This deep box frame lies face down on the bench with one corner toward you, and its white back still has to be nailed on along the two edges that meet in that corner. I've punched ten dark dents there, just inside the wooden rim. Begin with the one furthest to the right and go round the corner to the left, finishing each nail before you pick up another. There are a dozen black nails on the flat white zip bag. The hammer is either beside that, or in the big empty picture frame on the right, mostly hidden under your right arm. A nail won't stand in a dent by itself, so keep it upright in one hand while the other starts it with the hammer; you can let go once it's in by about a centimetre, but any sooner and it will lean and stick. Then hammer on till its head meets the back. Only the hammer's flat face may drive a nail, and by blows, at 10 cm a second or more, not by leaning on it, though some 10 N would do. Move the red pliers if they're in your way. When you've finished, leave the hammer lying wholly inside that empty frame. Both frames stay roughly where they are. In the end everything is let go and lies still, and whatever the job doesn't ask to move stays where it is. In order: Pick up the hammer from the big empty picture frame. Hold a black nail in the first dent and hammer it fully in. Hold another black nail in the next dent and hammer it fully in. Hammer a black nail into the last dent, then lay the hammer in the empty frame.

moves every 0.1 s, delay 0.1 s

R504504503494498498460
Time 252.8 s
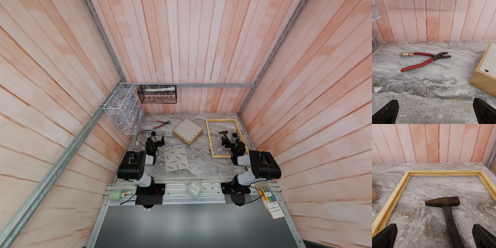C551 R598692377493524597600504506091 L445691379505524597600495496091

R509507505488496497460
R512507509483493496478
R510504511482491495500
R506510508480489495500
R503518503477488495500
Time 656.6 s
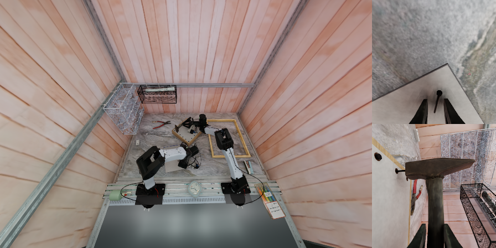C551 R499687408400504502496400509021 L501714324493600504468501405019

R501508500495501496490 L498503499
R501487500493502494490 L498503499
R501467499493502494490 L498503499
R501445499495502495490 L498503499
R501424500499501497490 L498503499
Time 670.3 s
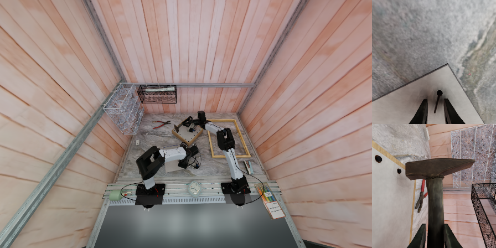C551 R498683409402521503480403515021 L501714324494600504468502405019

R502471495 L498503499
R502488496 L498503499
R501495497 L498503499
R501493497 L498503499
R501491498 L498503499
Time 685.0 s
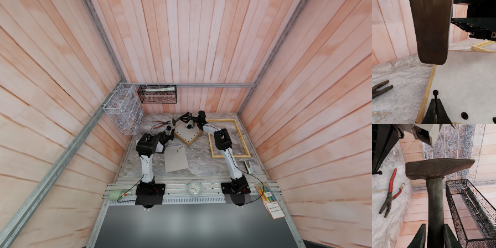C551 R494671414400496506504400509021 L478696401551511585586501449001

R499553503497500499490 L499508499496500501499
R499568503497500498490 L499508499496500501499
R499582503495500497490 L499508499496499501499
R499571502494500497490 L499508499496499501499
R500536500495500498490 L499508499496500500499
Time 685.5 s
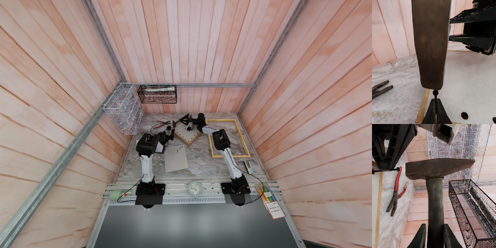C551 R493681414400495507505400507021 L478697401551511585586501449001

R500505499496500498490 L499505499
R500492499495500498490 L499504499
R500478499495500498490 L499504499
R500464499496500498490 L499503499
R501453499 L499503499
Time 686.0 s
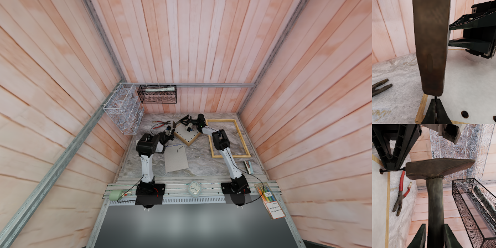C551 R493680414400497507504401510021 L478697401551512585586500449001

R501477500 L499503499
R500507501 L499502499
R499534502 L499503499
R498552502497500498490 L499503499
R498567502497500498490 L499503499
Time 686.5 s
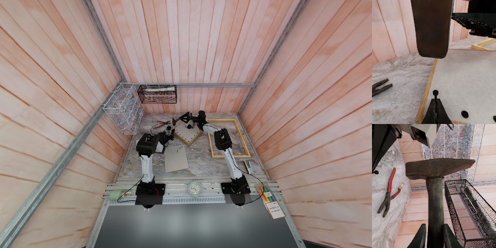C551 R494672414400495507505400506021 L478697401551512585586500449001

R499580503495500498490 L499502499
R499570502494500497490 L499502499
R500537501495500498490 L499503499
R500503499497500498490 L499502499
R500490499496500498490
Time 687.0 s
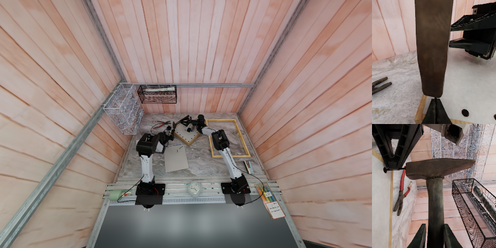C551 R493684414400495507505400508021 L478698401551513585586500449001

R500476499496499498490
R501462499496500498490
R501451499
R500475499
R500505500
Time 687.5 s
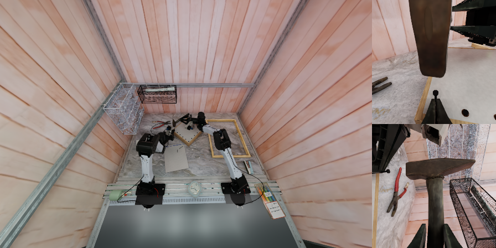C551 R494673414400497507504401510021 L478698401551513585586500448001

R499534502
R499553502
R499568502497499499490
R499580503495499498490
R499555501494499497490
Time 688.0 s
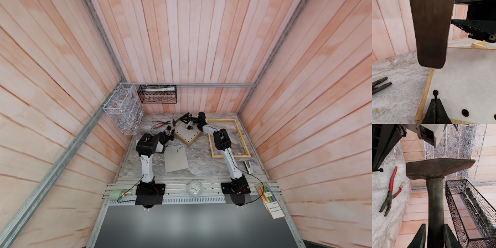C551 R493680414400495507505400507021 L478698401551513585586500448001

R499520499495499498490
R499491498
R500490498498499498490
R500483498498499498490
R500477498
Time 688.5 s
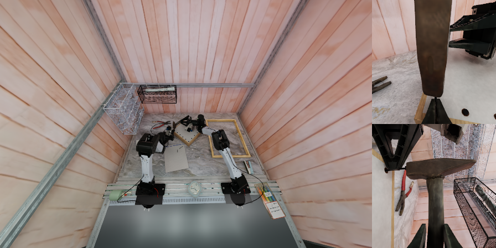C551 R493684414400497507504401510021 L478698400551514585586499448001

R500475498
R500477498
R500481499
R500485499
R500486499
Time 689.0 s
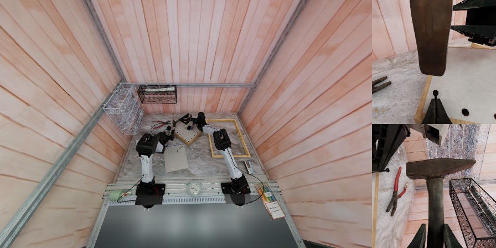C551 R494677414400497507504401510021 L478698400551514585586499448001

R499484499
R500480499
R500479499
R500480499
R499482499
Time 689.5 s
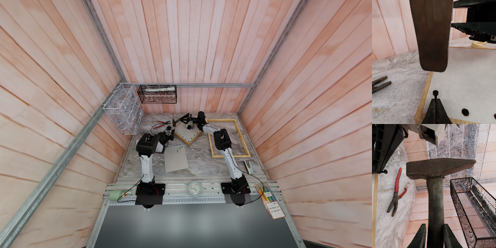C551 R494676414400498507503401512021 L478698400551514585586499448001

R499485500
R500486500
R500486500
R500487500
R499488499
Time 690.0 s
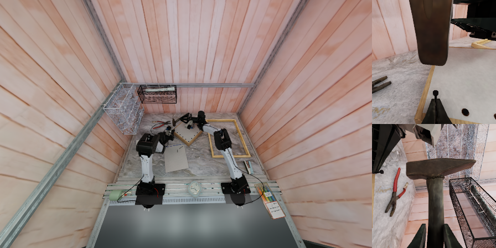C551 R493675414400498507503401512021 L478698400551514585586499448001

R500490498
R500494498
hold
R500502500
R500504500
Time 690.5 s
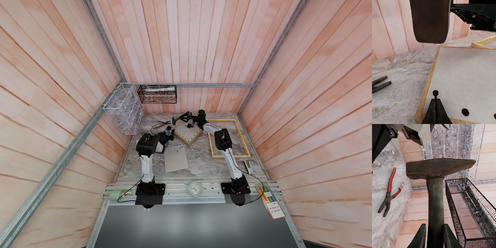C551 R493671414400497507503401510021 L478698400551514585586499448001

R500504500
R499503500
R499503500
R500503500
R500504500
R500504500
R500504500
R499499499499500498490 L500497499500499500514
R499494498499501497490 L500494499501499500512
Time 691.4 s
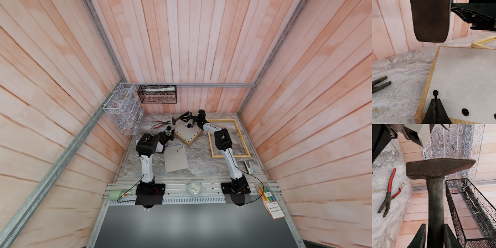C551 R493671414400498507503401511021 L478698401551514585586499449003

R498489497500501496490 L500491499501500500509
R498481495501501496490 L505487499
R498494495 L502483492
R498511496 L498479485503502500500
R497531498 L496475480504503499500
